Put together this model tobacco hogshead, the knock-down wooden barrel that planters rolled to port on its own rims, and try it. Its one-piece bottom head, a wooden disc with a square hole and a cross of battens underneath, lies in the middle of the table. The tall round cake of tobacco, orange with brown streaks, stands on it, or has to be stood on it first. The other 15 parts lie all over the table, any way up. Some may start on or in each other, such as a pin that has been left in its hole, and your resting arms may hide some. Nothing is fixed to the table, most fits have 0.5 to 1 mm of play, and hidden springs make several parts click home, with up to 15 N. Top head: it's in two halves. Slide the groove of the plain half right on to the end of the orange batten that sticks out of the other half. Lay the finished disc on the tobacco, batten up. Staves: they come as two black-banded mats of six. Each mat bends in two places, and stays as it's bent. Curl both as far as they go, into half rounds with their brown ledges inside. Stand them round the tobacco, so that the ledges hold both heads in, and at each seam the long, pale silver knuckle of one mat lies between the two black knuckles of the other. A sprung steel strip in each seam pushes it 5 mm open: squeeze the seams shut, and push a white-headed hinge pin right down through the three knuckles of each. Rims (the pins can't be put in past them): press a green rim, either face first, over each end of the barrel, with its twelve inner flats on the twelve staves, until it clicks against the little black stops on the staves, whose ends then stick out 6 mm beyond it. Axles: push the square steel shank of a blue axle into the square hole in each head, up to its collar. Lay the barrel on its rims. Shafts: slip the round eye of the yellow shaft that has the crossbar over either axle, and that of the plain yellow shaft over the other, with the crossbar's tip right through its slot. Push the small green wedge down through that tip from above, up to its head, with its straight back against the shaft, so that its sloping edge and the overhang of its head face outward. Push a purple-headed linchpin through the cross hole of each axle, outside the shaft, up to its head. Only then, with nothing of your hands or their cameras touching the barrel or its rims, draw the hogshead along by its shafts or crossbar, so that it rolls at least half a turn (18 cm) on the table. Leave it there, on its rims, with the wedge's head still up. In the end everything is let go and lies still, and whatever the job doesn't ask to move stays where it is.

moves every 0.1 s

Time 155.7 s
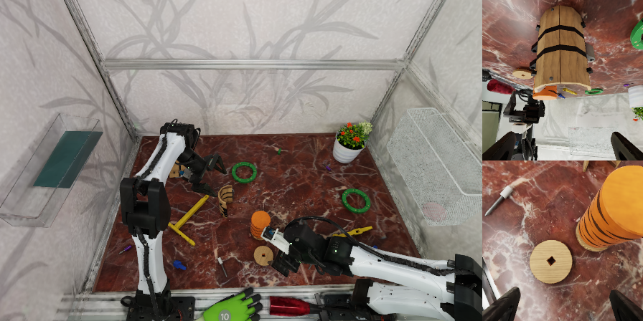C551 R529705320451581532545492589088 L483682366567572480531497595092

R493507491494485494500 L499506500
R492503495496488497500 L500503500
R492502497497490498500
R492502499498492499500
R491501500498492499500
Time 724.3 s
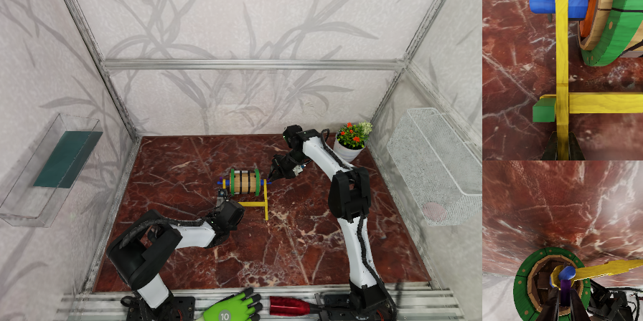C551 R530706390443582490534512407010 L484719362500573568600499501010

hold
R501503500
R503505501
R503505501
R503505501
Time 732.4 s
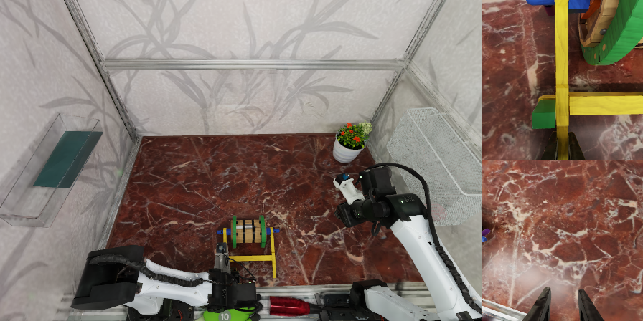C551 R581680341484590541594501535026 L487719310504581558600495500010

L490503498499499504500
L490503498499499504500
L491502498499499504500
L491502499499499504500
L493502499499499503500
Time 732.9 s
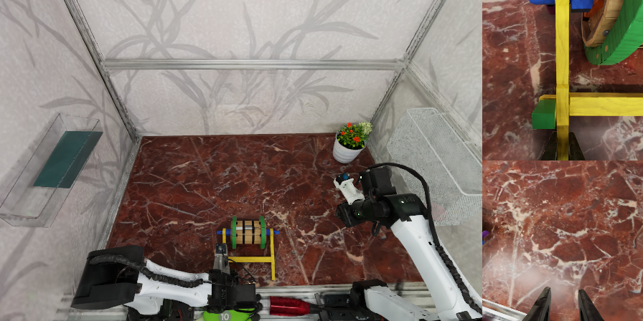C551 R581680341484590541594501535026 L486719309503582558600497500010

L494502500
L495502499
L496501500
L497501500
L498501500
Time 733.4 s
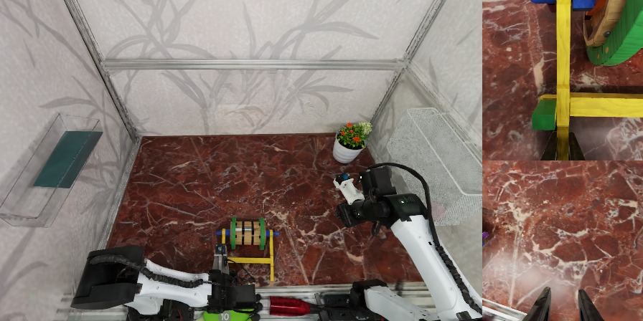C551 R581680341484590541594501535026 L485719309501582558600498500010

hold
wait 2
L499500500500500500516
L499500500500500500516
L503498501501501500511
L508496502502501498500
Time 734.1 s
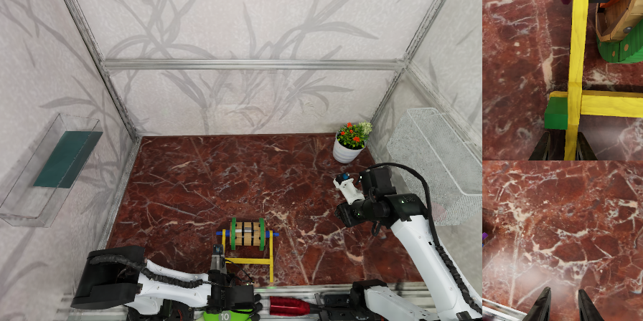C551 R581680341483590541594501535026 L482721308498583556600501502026

L508496503502501498500
L509496503502501497500
L509495502502501497500
L508495502502501497500
L508481498502501497500
L506468493502501498500
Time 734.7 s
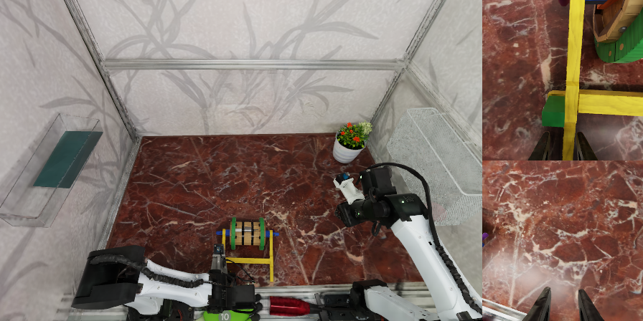C551 R581680341483590541594501535026 L484719308499583556600500502026

L496450497500504498500
L483440502498507500500
L464445518496509503500
L454456528495512508500
L454472529494515510500
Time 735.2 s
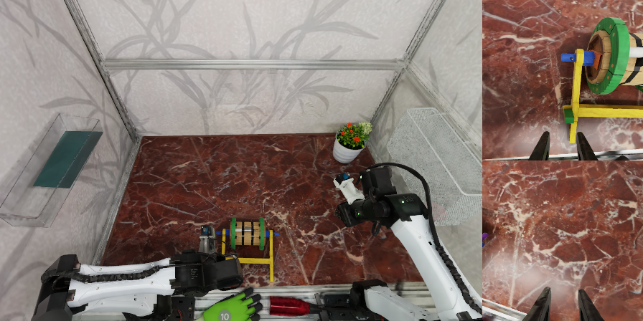C551 R581680341483590541594501535026 L476698315505583555600493500026

L464480524494519510500
L475483521493521508500
L490488511495519505500
L494485513496520502500
L493483516496520500500
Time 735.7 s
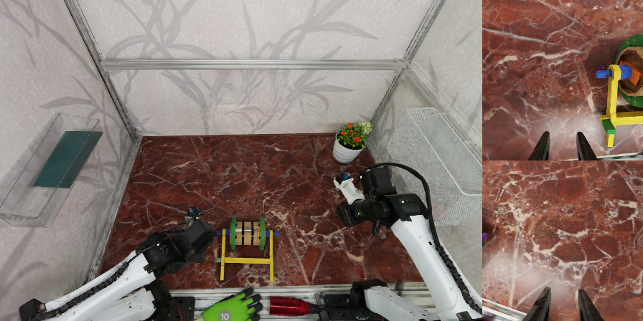C551 R581680341483590541594501535026 L462693324502588547599503490026

L485477525496517499500
L488474526498519498500
L493476524498521498500
L497480521499521498500
L500484518499519497500
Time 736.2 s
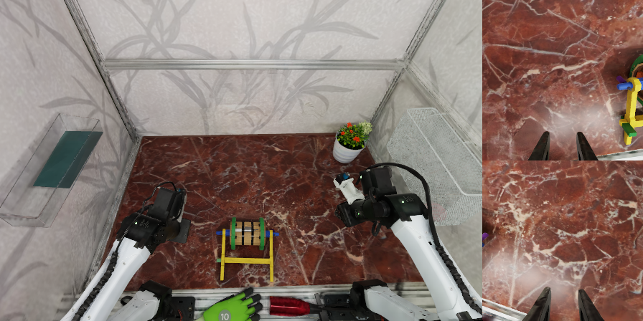C551 R581680341483590541594501535026 L452686333504591540598503481026

L504485514501516496500
L505485513503514496500
L505485513504512496500
L503486513504509496500
L503486513504508497500
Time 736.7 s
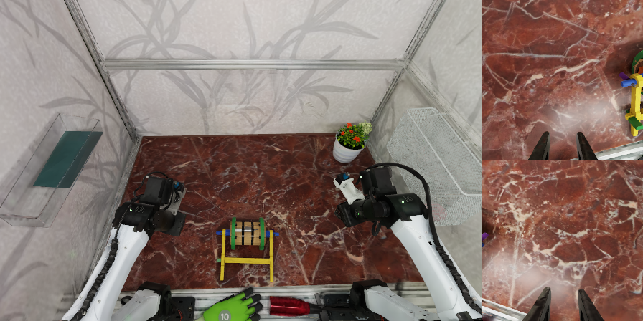C551 R581680341483590541594501535026 L449684336508593536596503472026

L504486512504507497500
L504486512504506496500
L503487512504506496500
L504488511504505496500
L506489510505505496500
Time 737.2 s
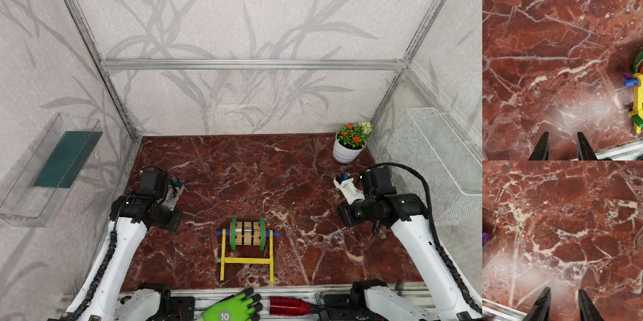C551 R581680341483590541594501535026 L447683338509594534595502469026

L508490508505504496500
L508490507505503496500
L507490507505503496500
L507490508505503496500
L506492507505502497500
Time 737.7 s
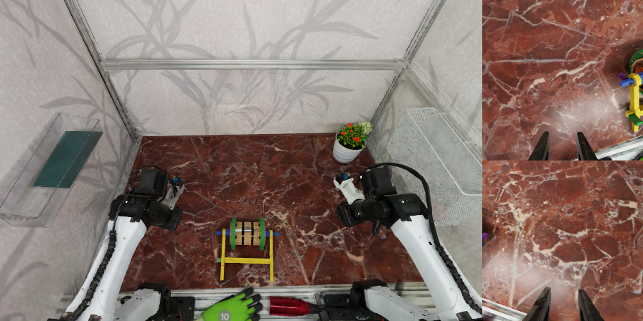C551 R581680341483590541594501535026 L448681339511593535594501467026

L505494506504501498500
L503496505504501498500
L502496504503500499500
L501497502
hold
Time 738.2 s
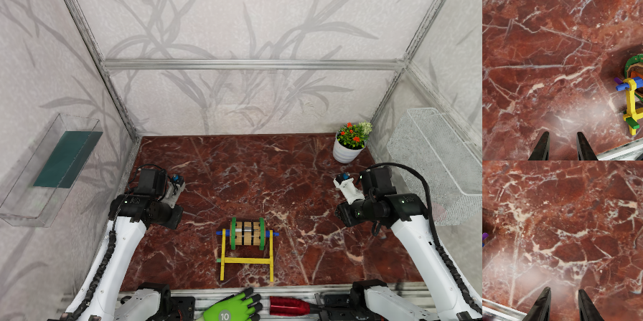C551 R581680341483590541594501535026 L449680340513592537594500466026

hold
hold
hold
hold
hold
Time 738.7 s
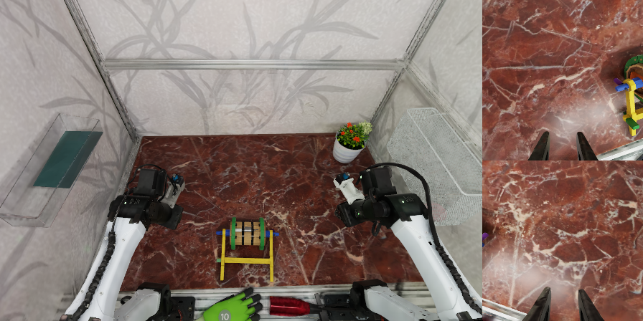C551 R581680341483590541594501535026 L449680340513591538594501466026

hold
hold
hold
hold
hold
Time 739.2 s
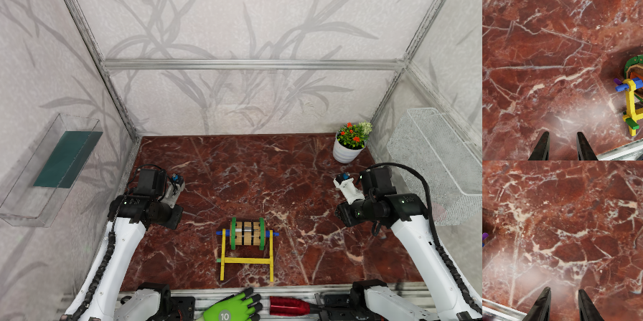C551 R581680341483590541594501535026 L449680340513591538594500466026

hold
hold
hold
hold
hold
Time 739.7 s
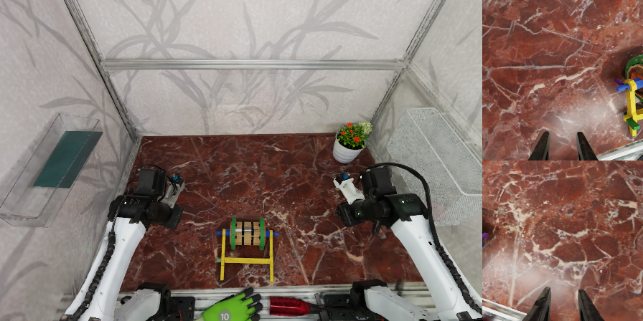C551 R581680341483590541594501535026 L449680340513591538594501466026

done
